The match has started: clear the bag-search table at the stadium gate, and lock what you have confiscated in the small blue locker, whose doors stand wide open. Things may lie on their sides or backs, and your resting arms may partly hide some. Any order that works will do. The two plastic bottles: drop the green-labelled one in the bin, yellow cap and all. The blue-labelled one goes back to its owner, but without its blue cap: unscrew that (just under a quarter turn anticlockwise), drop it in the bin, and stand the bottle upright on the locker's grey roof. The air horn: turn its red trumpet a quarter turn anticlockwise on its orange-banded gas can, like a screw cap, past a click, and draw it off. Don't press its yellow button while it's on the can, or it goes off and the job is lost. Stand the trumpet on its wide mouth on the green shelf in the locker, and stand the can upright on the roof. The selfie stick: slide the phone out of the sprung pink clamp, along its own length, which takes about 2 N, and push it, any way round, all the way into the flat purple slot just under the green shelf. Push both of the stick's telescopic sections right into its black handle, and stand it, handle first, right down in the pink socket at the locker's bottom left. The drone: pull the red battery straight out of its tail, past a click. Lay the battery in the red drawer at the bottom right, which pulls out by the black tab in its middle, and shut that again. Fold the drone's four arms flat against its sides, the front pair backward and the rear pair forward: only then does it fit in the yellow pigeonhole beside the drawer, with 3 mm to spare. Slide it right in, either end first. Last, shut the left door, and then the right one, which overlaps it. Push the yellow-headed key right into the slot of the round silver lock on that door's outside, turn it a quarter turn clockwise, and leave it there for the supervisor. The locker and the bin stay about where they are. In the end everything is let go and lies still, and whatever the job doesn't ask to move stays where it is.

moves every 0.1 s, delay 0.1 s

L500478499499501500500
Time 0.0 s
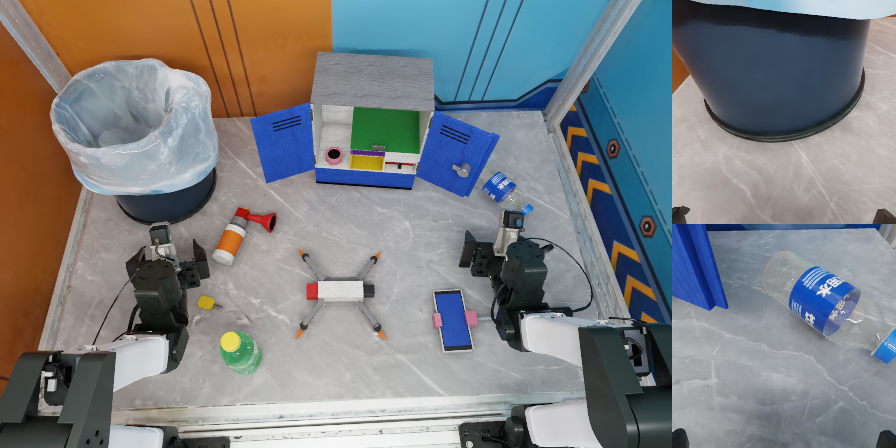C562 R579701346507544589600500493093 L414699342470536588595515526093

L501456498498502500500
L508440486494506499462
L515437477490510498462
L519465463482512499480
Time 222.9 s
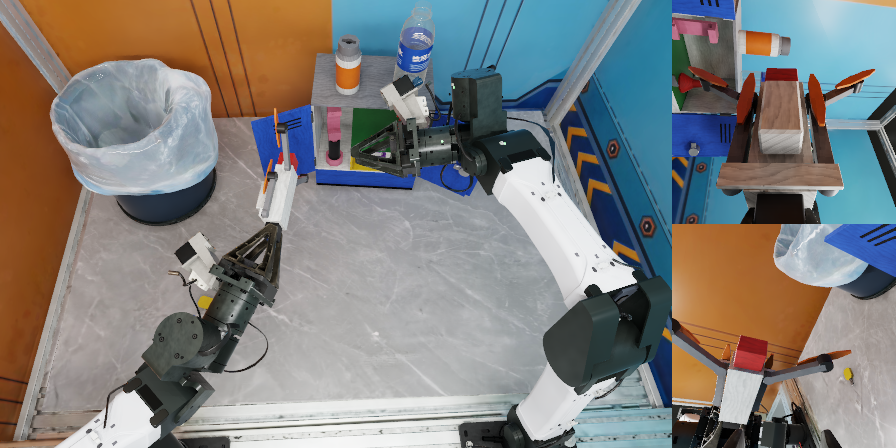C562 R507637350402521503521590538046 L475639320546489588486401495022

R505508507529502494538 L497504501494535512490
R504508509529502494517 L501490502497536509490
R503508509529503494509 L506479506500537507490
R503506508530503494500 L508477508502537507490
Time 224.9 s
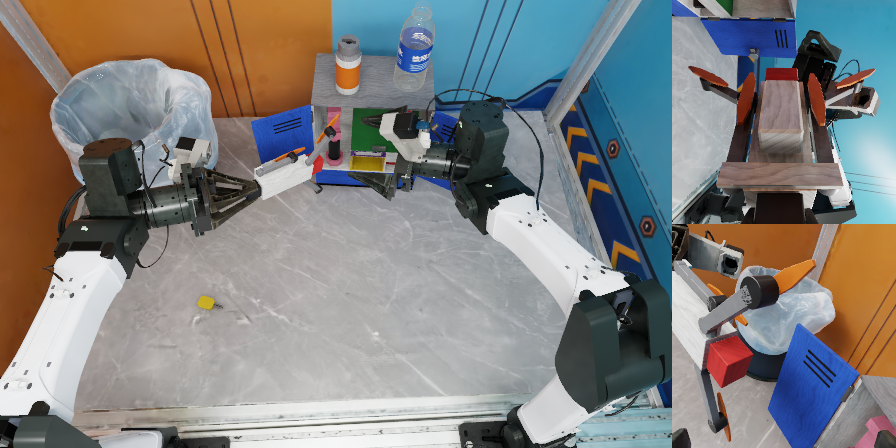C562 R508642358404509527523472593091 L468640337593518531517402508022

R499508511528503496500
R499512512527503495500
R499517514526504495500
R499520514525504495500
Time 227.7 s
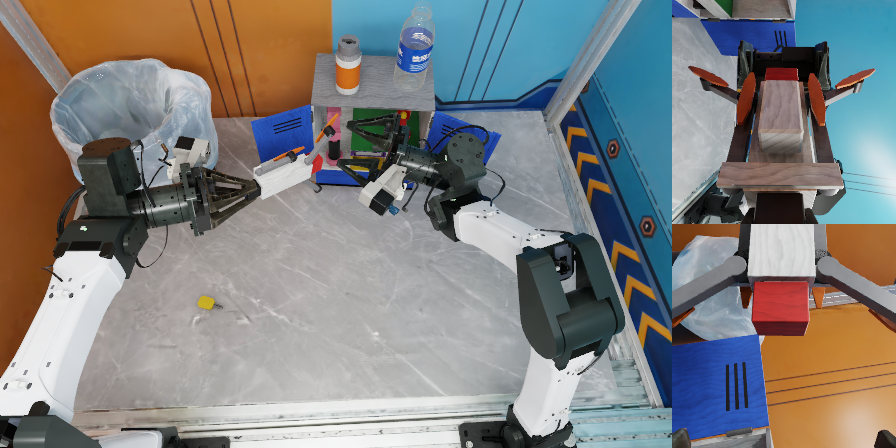C562 R503647363404487524515401508091 L468640337593518531517402508022

hold
hold
hold
R494499495
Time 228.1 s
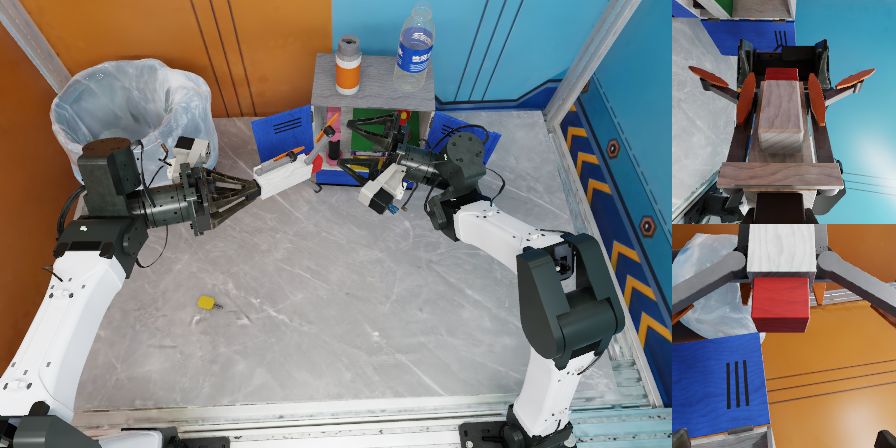C562 R503647363404487524515401508091 L468640337593518531517402508022

R487498491
R483497489500499501500
R484496488
R490495491
R496496494
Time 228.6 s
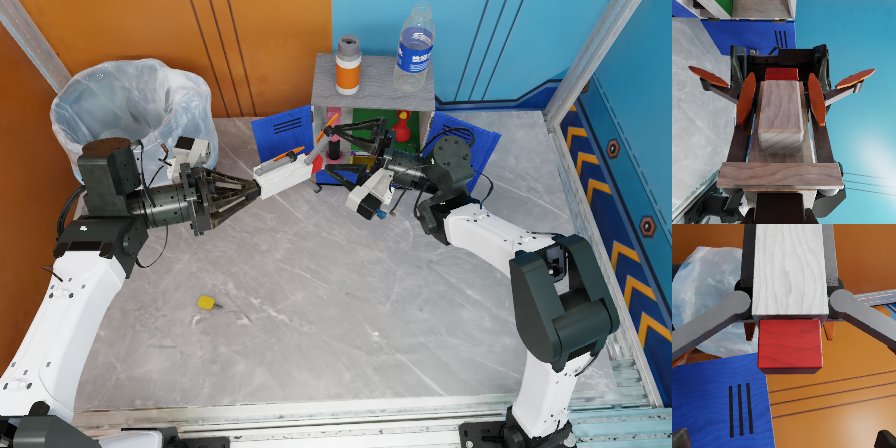C562 R497647360403487522515402510091 L468640337593518531517402508022

R498496494
R498495493
R496495491
R495494490502500501500
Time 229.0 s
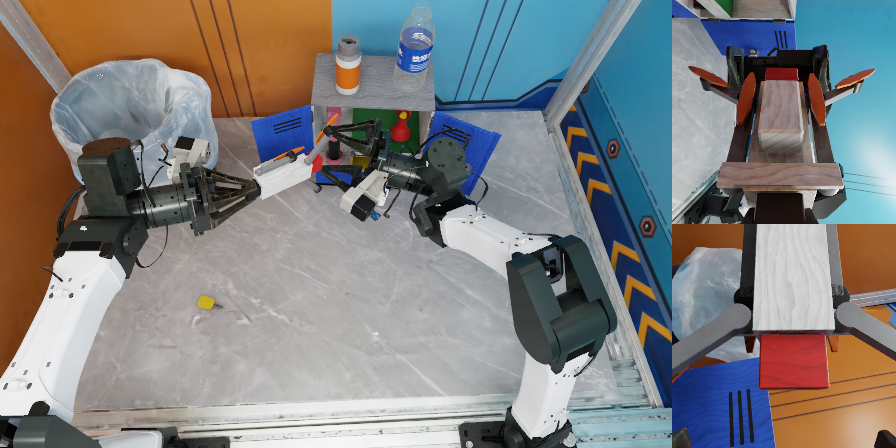C562 R495647360404487523516402510091 L468640337593518531517402508022

R495493489
R498493491
R501493492
R503493493
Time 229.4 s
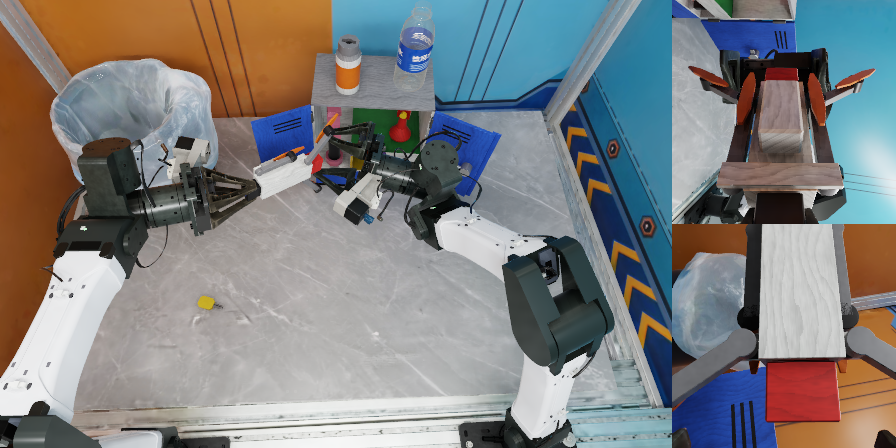C562 R492648358403487523516402511091 L468640337593518531517402508022

R504493494
R504492493
R504492493503500500500
R503490494503500501500
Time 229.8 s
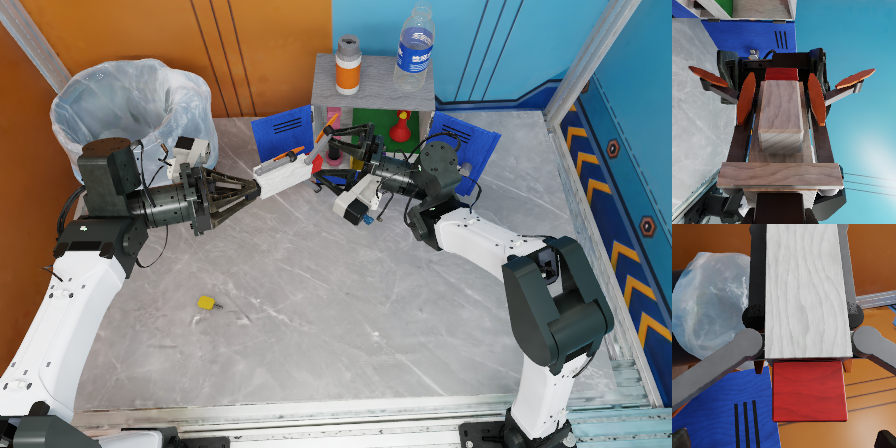C562 R493649358403488523515402511091 L468640337593518531517402508022

R503488495504500501500
R502491496503500501500
R502496498
hold
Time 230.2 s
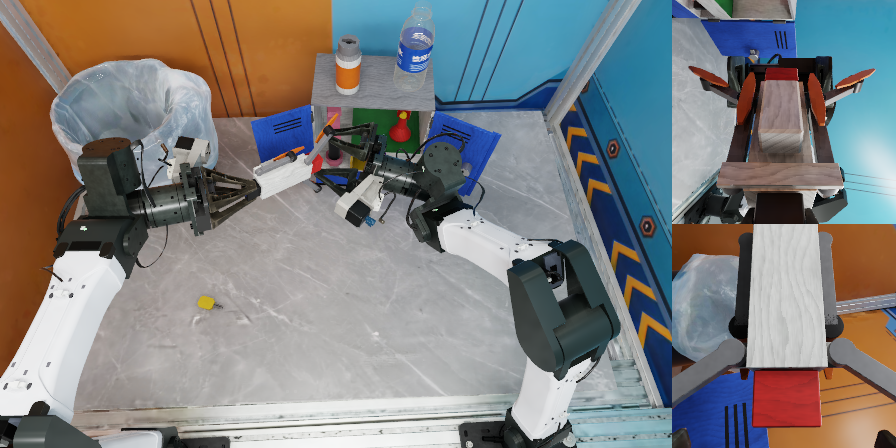C562 R493646357404486523516402509091 L468640337593518531517402508022

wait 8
R498501500
R497501499
R498501499
hold
hold
hold
R493499496
R488498492
R484497489
R483495489
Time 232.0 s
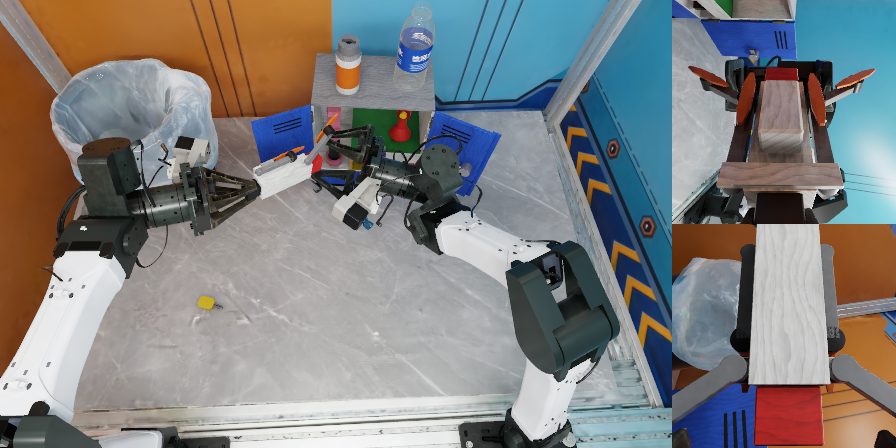C562 R491646355403486522516402508091 L468640337593518531517402508022

R483493488
R482494486
R484494486 L502500499
R483493483501497500500
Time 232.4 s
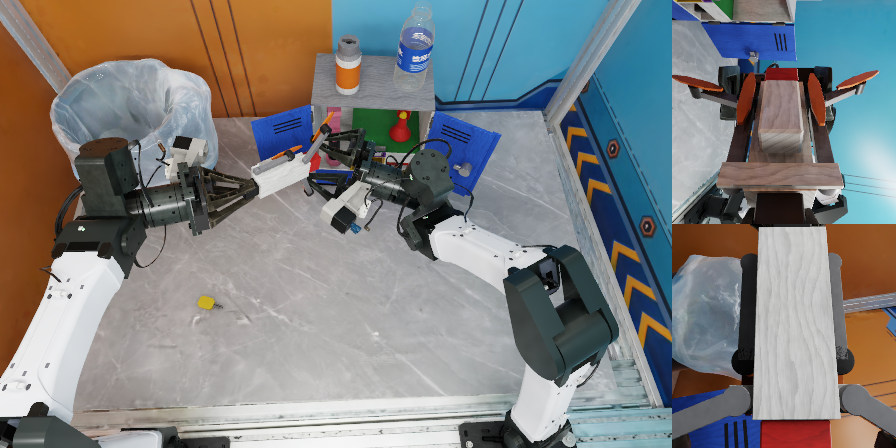C562 R488646354405486526517402509091 L467639337593518532517402508022

R483491482501496500500
R482491480501496500500
R484491481502495500500
R484490481502494500500
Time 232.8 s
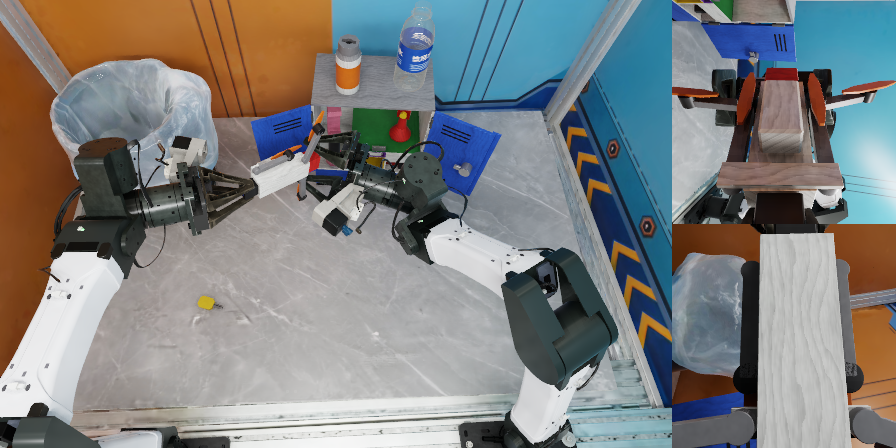C562 R486646354405486529517402509091 L467639337593518532517402508022

R484490480502494500500
R483490478502494500500
R481490477503494500500
R482490477503493500500
